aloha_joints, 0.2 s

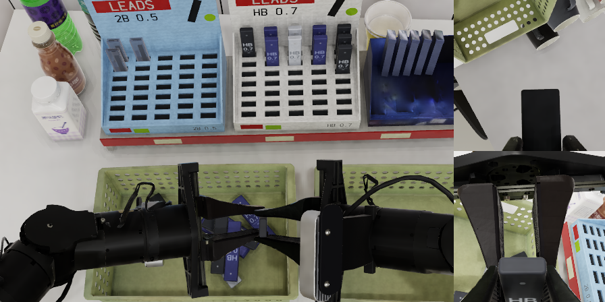R joints 42 77 -59 64 34 -109, 216 38 262, 19 88 -43, 88 3 47, 20. L joints -22 66 -40 -84 49 -45, 228 57 235, 30 -90 -32, 87 12 47, 19. Camera -3 -3 879, 44 14 -89, 10 -99 -10
[-0.388, 1.149, -0.696, -1.465, 0.849, -0.783, 0.19, 0.729, 1.340, -1.030, 1.117, 0.594, -1.909, 0.20]

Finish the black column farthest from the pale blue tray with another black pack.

[-0.388, 1.149, -0.696, -1.465, 0.849, -0.783, 0.30, 0.725, 1.336, -1.028, 1.124, 0.597, -1.914, 0.12]
